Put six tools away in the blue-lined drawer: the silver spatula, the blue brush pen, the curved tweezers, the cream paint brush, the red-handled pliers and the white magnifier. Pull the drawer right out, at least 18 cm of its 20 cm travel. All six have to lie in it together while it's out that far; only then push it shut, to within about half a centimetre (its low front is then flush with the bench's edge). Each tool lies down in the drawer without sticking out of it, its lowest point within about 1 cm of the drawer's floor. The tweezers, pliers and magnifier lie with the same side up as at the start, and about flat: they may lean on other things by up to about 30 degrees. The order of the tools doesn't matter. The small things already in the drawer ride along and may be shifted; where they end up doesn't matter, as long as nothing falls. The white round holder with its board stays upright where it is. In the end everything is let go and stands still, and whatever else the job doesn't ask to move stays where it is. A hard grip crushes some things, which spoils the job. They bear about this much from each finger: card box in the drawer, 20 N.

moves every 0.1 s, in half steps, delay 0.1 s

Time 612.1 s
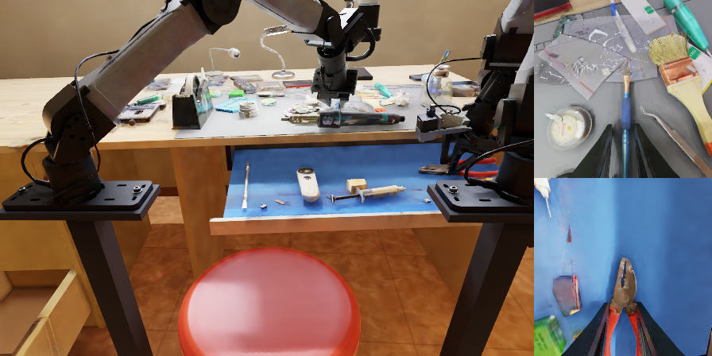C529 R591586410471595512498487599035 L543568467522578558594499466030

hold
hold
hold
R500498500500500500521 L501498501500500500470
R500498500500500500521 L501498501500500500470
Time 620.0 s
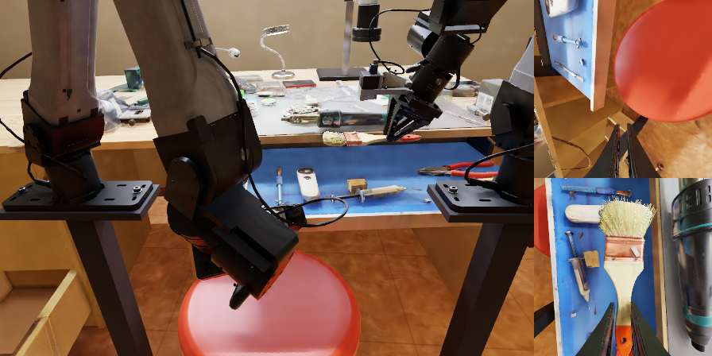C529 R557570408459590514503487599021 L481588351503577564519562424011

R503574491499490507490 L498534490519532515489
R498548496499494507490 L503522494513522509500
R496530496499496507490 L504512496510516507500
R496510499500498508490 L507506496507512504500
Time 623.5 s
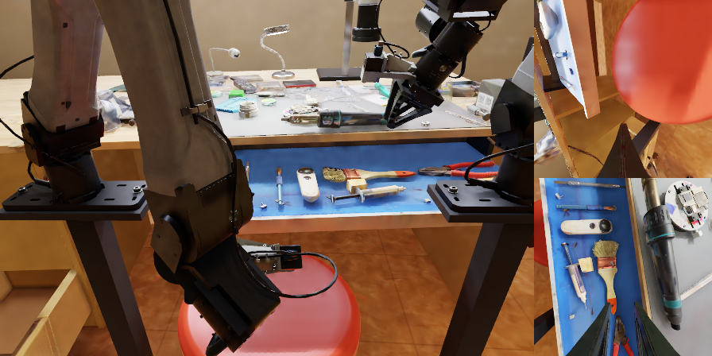C529 R557558413455586523516482597029 L481593349508571570502570428000

R497452629489588512500
R500492653482598516500
R501512660479604519500
R502526653482602519500
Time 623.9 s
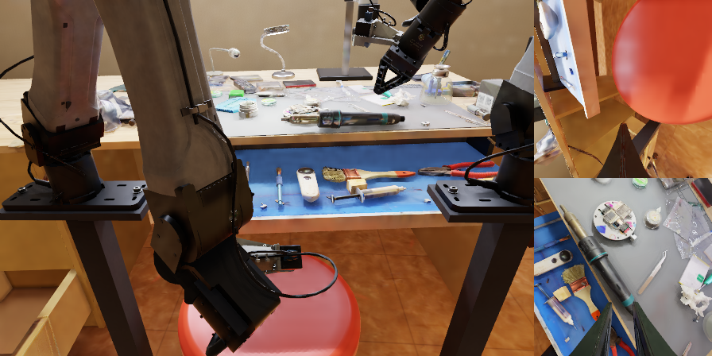C529 R556549433462584539554486583028 L481593349508571570502570428000

R501538640486598517500
R499556603488580513500
R498568575488564508500
R500566538489544503500
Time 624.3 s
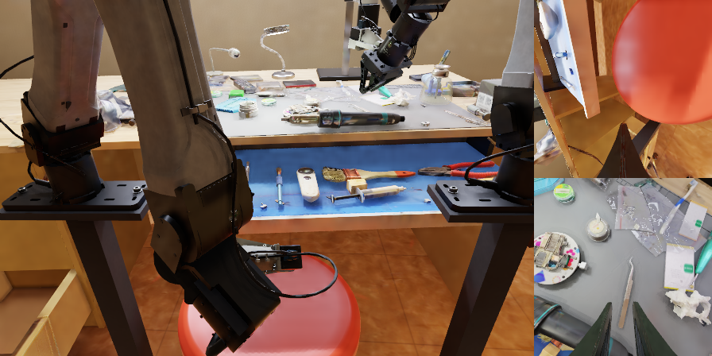C529 R557558454475584548587498550028 L481593349508571570502570428000

R498558520490528499500
R506538508493518499500
R513534501493514496500
R511526500496510496500
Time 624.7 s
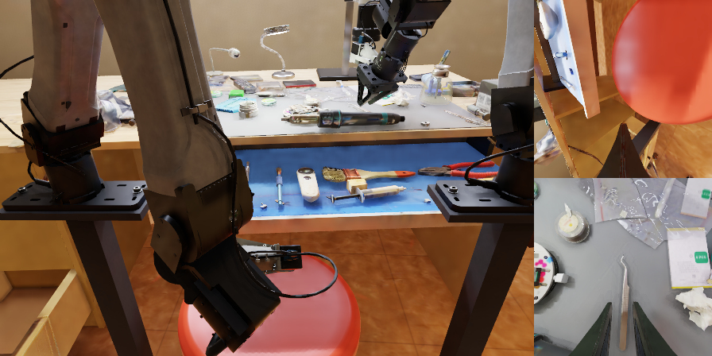C529 R557563456478585547591501541028 L481593349508571570502570428000

R508526500496508496500
R506526497494506495500
R507526496494506495500
R507526496494506495500
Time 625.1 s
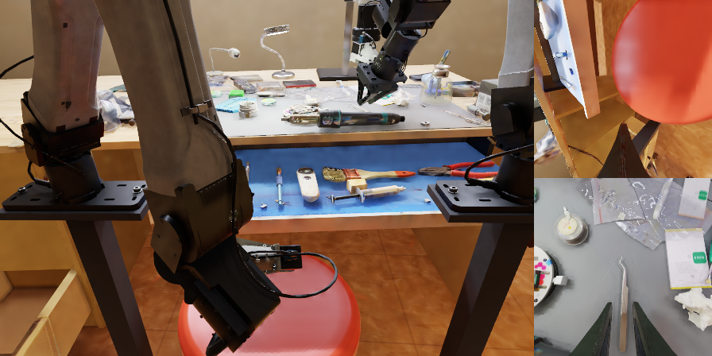C529 R557563456478585548592501540028 L481593349508571570502570428000

R505526494494506495500
R504522496496504496500
R504514498
R501506499
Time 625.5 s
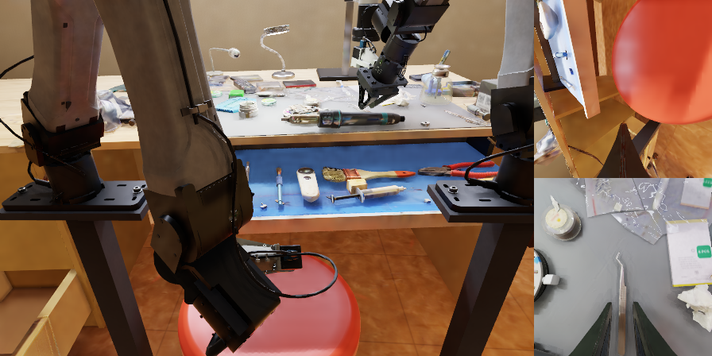C529 R558566456481587546592500538028 L481593349508571570502570428000

hold
hold
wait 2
R497504500
R497506500
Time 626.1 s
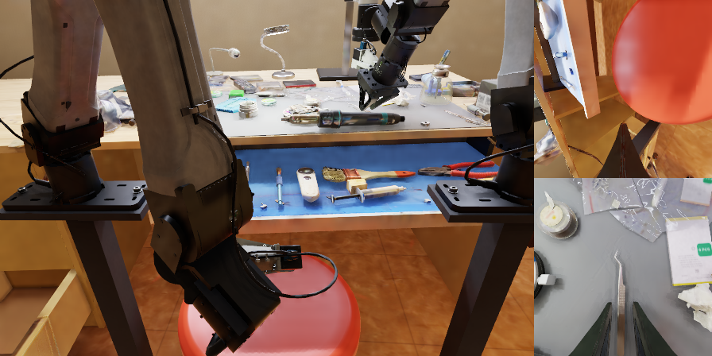C529 R559567456482587546593500538028 L481593349508571570502570428000

R499508499497500500472
R499506499497500500472
R499502499499500499492
R499502499500500500493
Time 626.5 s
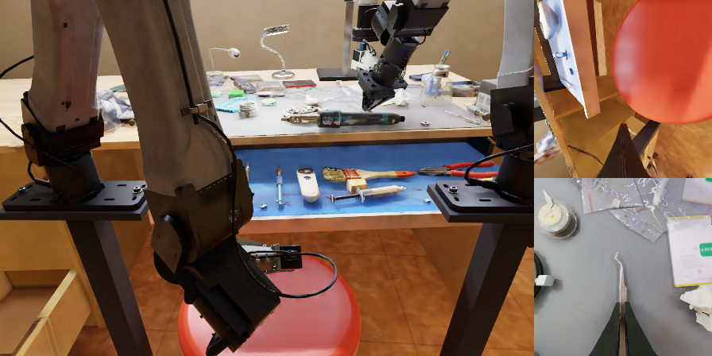C529 R558567456481587546593500538008 L481593349508571570502570428000

R499502499500500500493
hold
R491442519504498501493
R486384539511498502493
R466352539519498504493
R446336534527498506493
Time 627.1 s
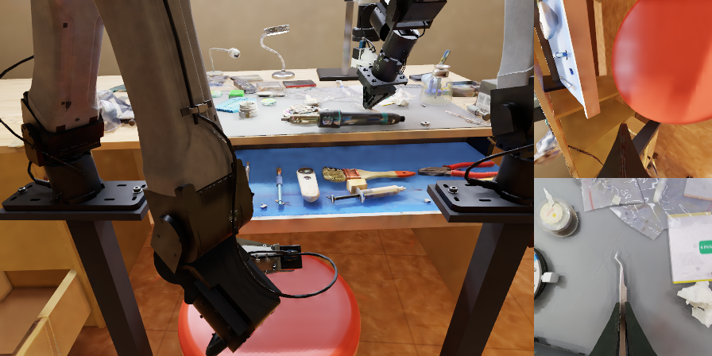C529 R558562457483589543593500537008 L481593349508571570502570428000

R423376480520502508493
R411424434510508507493
R404462397503516506493
R405482379499524504493
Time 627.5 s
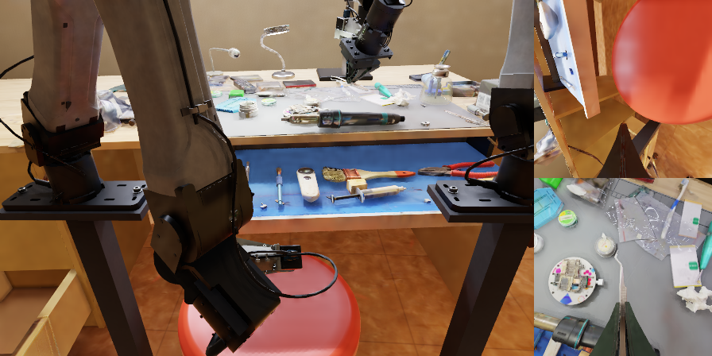C529 R542550448480586547592500540008 L481593349508571570502570428000

R407482380500528506493
R410474386504532507493
R403472396506536508493
R396472403506538511493
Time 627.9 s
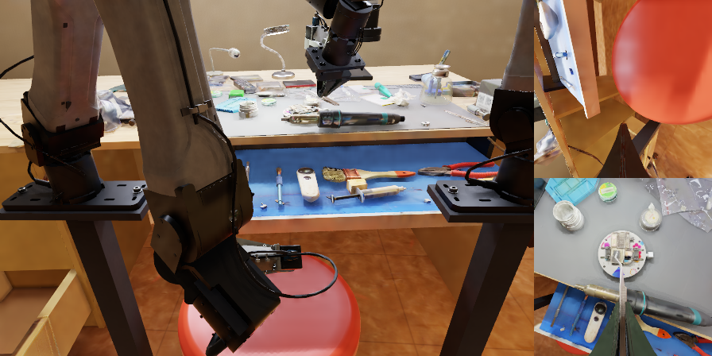C529 R525551428483588545594500535008 L481593349508571570502570428000

R396472403506538511493
R391468406508538512493
R398486419509538514493
R406504431509538514493
